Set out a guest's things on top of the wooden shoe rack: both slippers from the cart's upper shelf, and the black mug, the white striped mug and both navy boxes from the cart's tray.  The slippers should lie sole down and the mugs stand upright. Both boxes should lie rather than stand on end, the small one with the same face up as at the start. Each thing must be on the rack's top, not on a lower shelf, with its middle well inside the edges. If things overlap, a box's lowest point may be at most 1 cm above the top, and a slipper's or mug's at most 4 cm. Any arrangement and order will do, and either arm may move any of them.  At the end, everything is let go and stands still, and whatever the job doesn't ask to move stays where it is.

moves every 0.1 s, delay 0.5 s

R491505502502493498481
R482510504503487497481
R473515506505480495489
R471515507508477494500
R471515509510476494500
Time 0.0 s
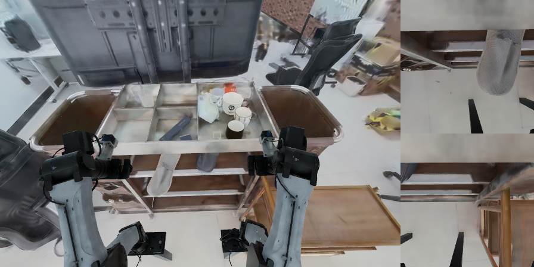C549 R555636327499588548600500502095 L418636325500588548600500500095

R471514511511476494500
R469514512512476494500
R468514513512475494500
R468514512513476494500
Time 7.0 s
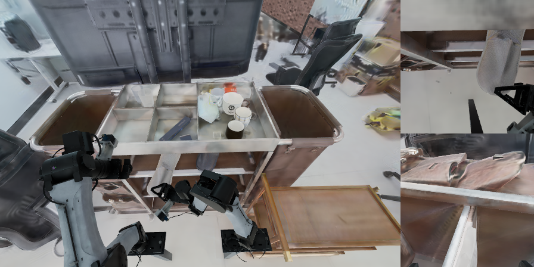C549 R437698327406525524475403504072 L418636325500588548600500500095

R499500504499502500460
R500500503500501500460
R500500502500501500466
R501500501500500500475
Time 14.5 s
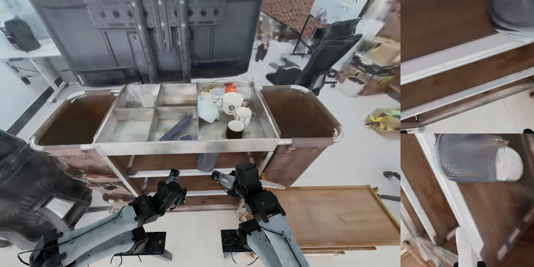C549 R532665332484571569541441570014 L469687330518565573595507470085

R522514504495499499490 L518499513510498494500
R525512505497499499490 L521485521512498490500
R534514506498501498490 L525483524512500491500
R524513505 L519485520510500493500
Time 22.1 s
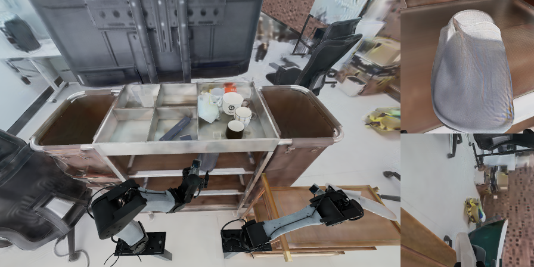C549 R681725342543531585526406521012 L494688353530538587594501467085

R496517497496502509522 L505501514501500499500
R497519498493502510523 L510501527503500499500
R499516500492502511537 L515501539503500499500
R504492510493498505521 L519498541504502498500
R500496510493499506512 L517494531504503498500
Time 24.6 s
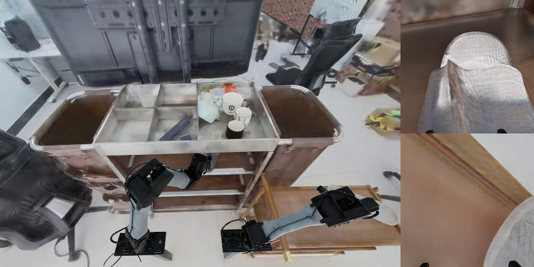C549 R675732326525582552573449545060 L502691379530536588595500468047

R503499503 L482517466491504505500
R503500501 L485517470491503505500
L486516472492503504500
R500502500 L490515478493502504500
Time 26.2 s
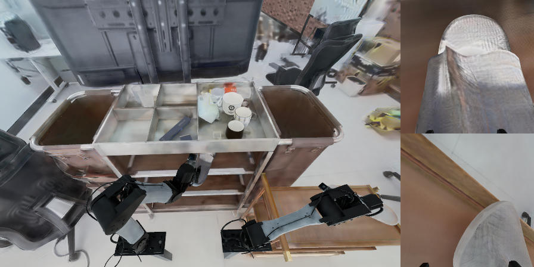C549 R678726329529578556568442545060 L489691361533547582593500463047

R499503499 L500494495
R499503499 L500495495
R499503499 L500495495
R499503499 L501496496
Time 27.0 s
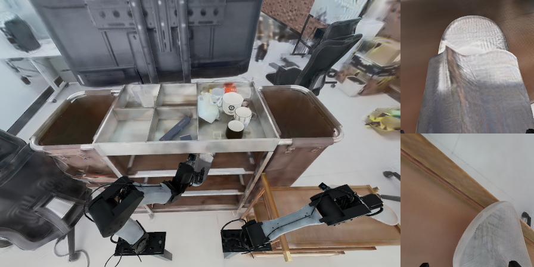C549 R678726329529578556568442545060 L489690360534547582592500462089

R499502499
R499502499
R499502499
R499502499
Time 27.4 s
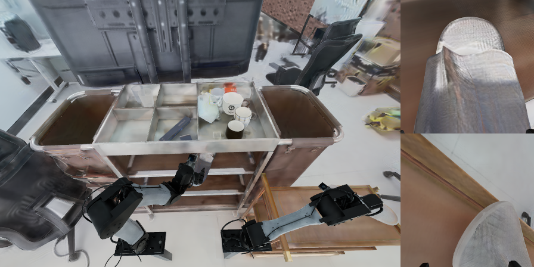C549 R678725329529578556568442545060 L490690359535546582592500461089

R499502499
R499502499
R499502499
R499502500
R499502499
R499502499
R499502500
R499502500
R499502499
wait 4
R496486501500499500534 L496497486501499500500
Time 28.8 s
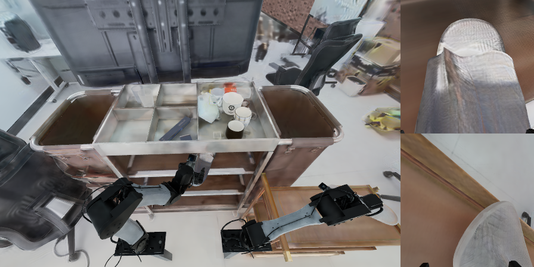C549 R678726329529578556568442545060 L490689359534545582592500461089

R492471502499499501534 L492494473502499500500
R490461503499499501519 L491492467503499500500
R484449507498498499500 L488491466505496499500
R479440510498496497500 L485494465506493498500
R473440512498496497500 L482496462506492498500
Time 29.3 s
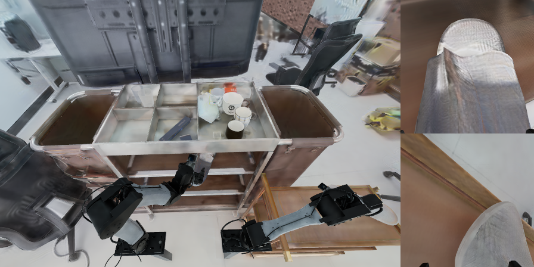C549 R677726329529578556568443545076 L489689358534545582592500462089

R479451510499496497500 L484495474505492497500
R475459508498497498500 L486484484505491495500
R471463507498496499500 L487478488504492494500
R463462507498496500500 L487472486503492494500
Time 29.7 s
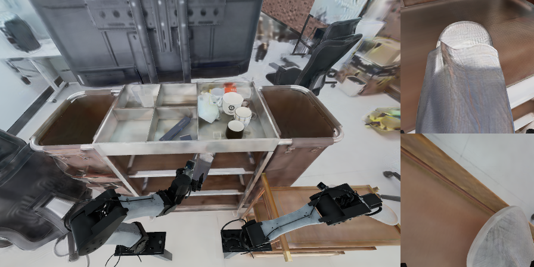C549 R671721329524581554571447547092 L487685345536539585592502460089

R473462508499496498500 L489482488501494496500
R473460508500496496500 L489486496497496500500
R470462507500496496500 L491484504494497503500
R462462506499496497500 L493474506492499502500
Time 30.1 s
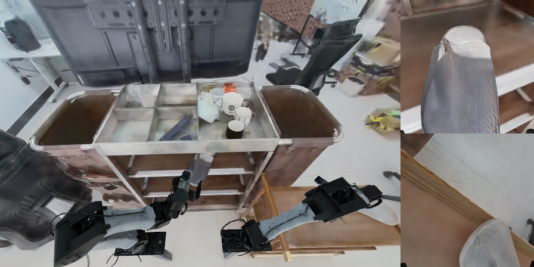C549 R662712331521582553570449551092 L485679337534530589593499464089

R473465507500496496500 L497478505493501502500
R473465506501496496500 L494487502490503505500
R469468505501496496500 L490495500488504508500
R460469504501496497500 L487490500486505508500
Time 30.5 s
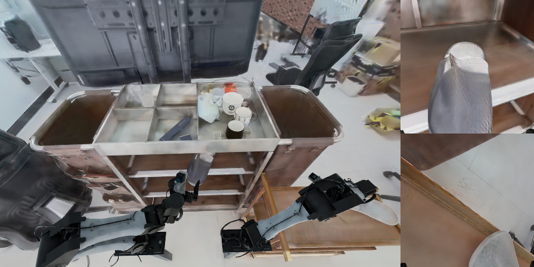C549 R652706333518583553568451554092 L482672334533527590594495467089

R469469505501496496500 L491491498489505506500
R470469504502496496500 L489491495488506507467
R468472502502497496500 L485494492486507509467
R458475501502496497500 L479487492485507509482
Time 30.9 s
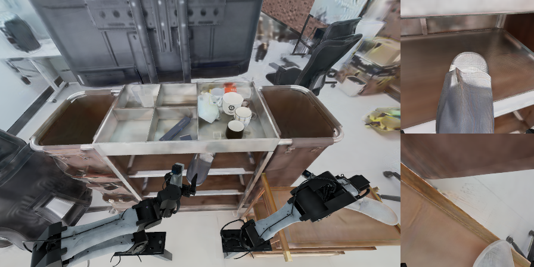C549 R642700334516583553566451557092 L479662336532531589595494468089

R467476502502496497500 L484489492488506507500
R469476502503496497500 L484488488487507508500
R466479500503496497500 L482488485486508509500
R456480499504494497500 L477478485486508509500
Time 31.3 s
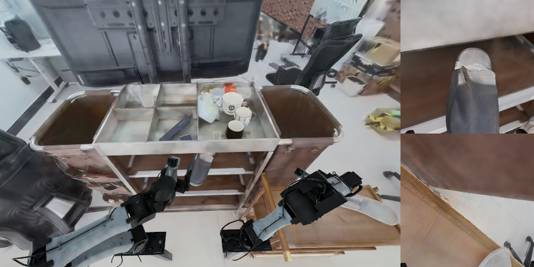C549 R631695335515583554563450560092 L474656337533539586594494467057

R465479501504495497500 L483483485488508507500
R466480501505494497500 L487485485487508508500
R463483501506493497500 L489484486486509509500
R453486499506491498500 L488475488486508509500
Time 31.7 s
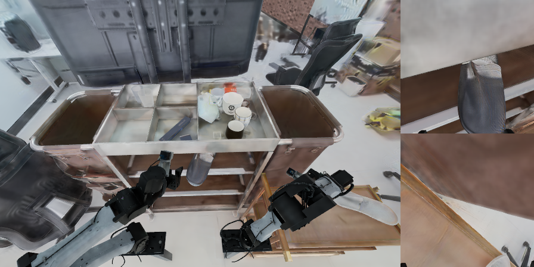C549 R620692335513583555560449562092 L467648336533548581594495465057

R463484502506492498500 L492482490488507507500
R464485503507491498500 L496486492488508507500
R461490502508490498500 L498487496487508507500
R452493500508488498500 L498477501488507506500
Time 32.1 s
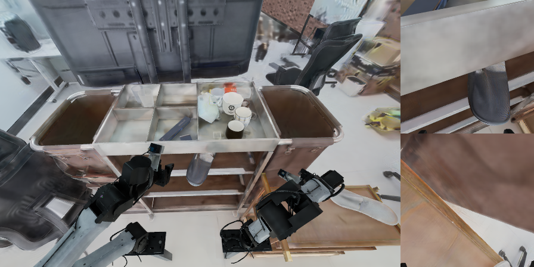C549 R608690333512582556556448564092 L461638333533555577593497463057

R462490502508490498500 L501483501490507504500
R463490504508489498500 L503487505490507504500
R461495504508488498500 L504488510490508504500
R453499503508486498500 L505480519492508503500
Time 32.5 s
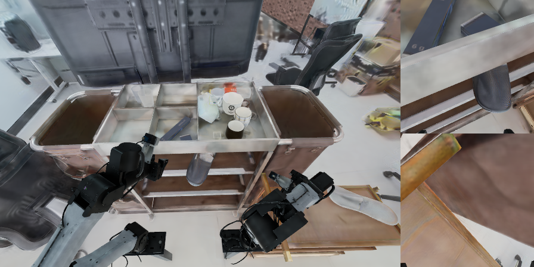C549 R596689332509580559552445566092 L457628333531562572592500460057

R463496503507488498500 L505487514493507502500
R466496505507487498500 L506493517493508501500
R465499507507486498500 L506495523493509501500
R457503506508484498500 L507491534494509500500
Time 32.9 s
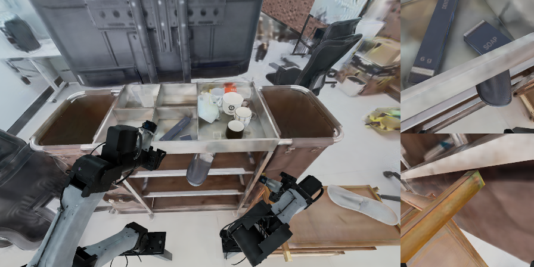C549 R584690331504577564545442568093 L457620338531568567590502457057

R467499506508487498500 L508497528495508500500
R472495509509487497500 L508502527495509499500
R474495512509486497500 L507503528496509498500
R468497512509483497500 L507500537498509498500
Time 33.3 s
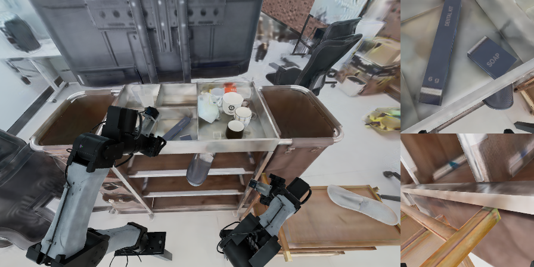C549 R572692331496575566536439571093 L457614346532570564588503453057

R476494510509487497500 L507504529497508498500
R475493512510485496500 L507510529496507498500
R471493514511483496500 L505513530496506498500
R471493513511483496500 L504511529497505498500
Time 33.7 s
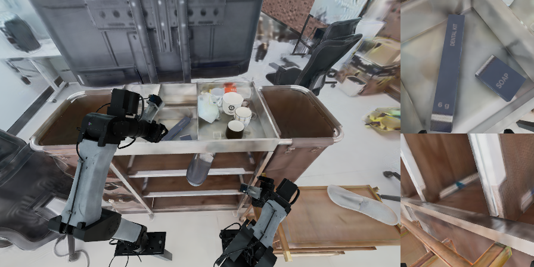C549 R562695332487573567525437573093 L458612358535571561586503448057

R468493513512482496500 L504511519497504498500
R465491515514480495500 L504508507497503498500
R457492514515476495500 L504503501498503497500
R456491514515476495500 L504502501498502497500
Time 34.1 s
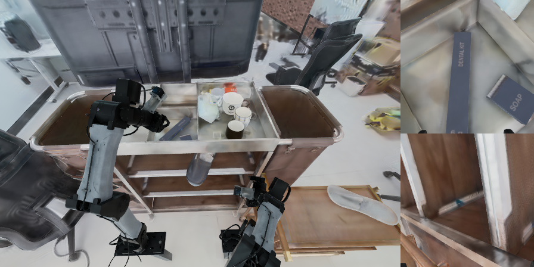C549 R553697334478571567512434574093 L459612369537571560583503445057

R457489513516476495500 L504502501498502497500
R457488512517477495500 L503503501498502497500
R472489511514485497500 L502503501498502498500
R472489509515486497500 L502503501
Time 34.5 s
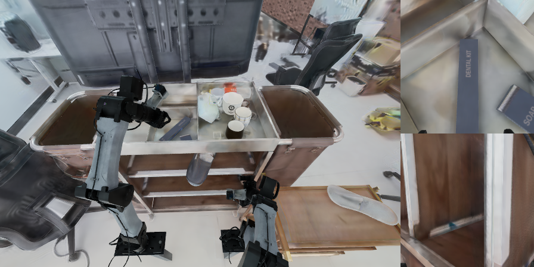C549 R540699335465568565494429570093 L459614373538572558582503443057

R468488509516485496500 L502503501
R471488507514486497500 L501503501
R473487506514488498500
R477486507514490498500
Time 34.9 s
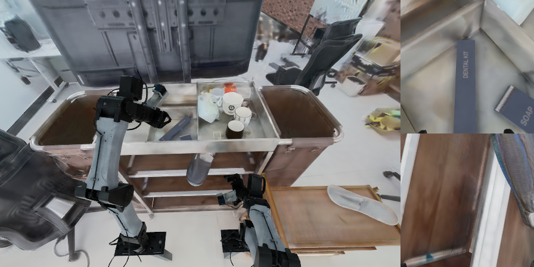C549 R525699336450563560475423559093 L459614373540571558582501442057

R475487505514489498500
R479487506512492499500
R484487506511494499500
R486486505511495500500
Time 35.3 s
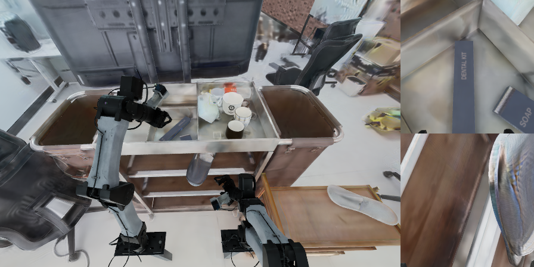C549 R517700336443559557465420549093 L460615374541572556581499441057

R488487505510496500500
R489488505509497501500
R490488505509497501500
R491488505509497501500
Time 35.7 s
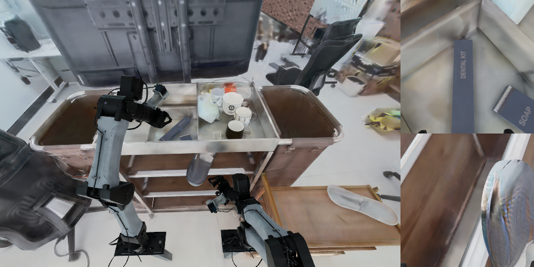C549 R509700334437558553458418539093 L460615373541572556581499441057

R490487504508497501500
R492488505508497501500
R494488505507498501500
R497489506506500501500
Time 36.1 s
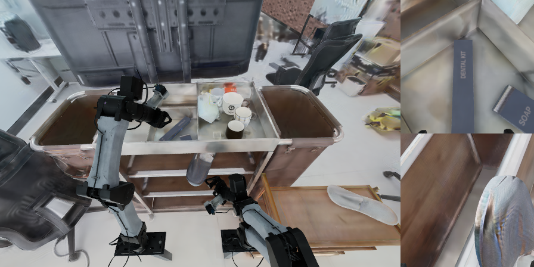C549 R506699334435556552456417534093 L460615373541572556581499441057

R497488505506500501500
R497488505506500501500
R498488506506500501500
R498489505506500501500
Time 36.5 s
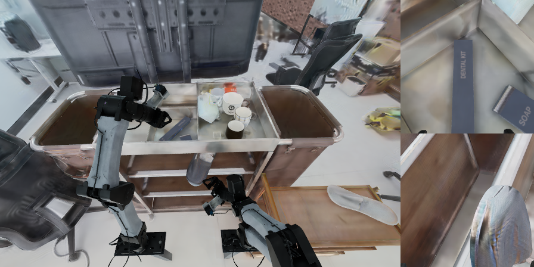C549 R504699333434555551455417531093 L460615373541572556581499441057

R499492504504500501500
R499495503
R500498501
hold
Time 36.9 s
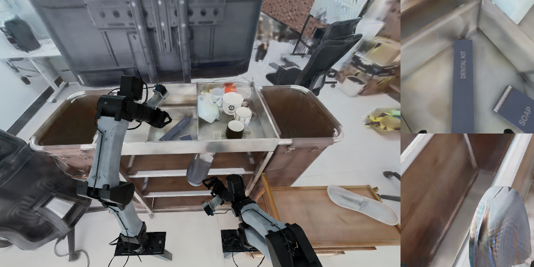C549 R503698334434554552454416529093 L460615373541572556581499441057

hold
hold
L505508509
L511516518
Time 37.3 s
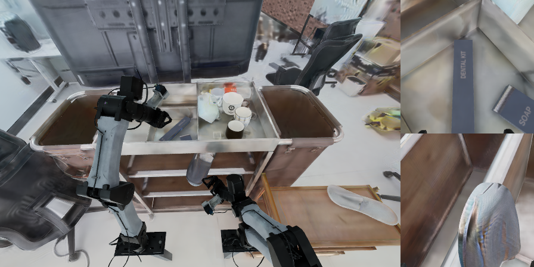C549 R503696335433552554455415526093 L460615373541572556581499441057

L516523526501500499500
L519525530
L520529529500500500500
L519531527499499502500
L514525519
L515525519498499502500
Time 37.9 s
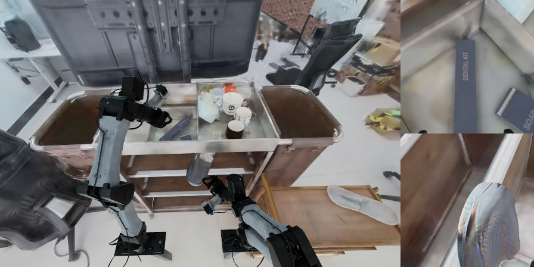C549 R503696335433552554455415526093 L460619377541573555581499441057

L516525521
R489504509502496506500 L514527517498499502500
R479508517504491512500 L511528512497499502500
R471511524506488517500 L505523504496499503500
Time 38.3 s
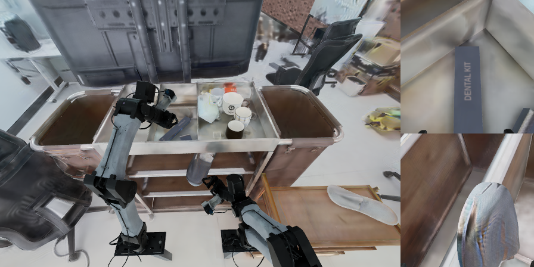C549 R503696335433552554455415526093 L465629384540575553581499441057

R467503527510486521500 L502519500496499503500
R460478534517490520500 L501517497497499502500
R455465539519494516500 L502517496497500502500
R464466530515498511500 L502513496
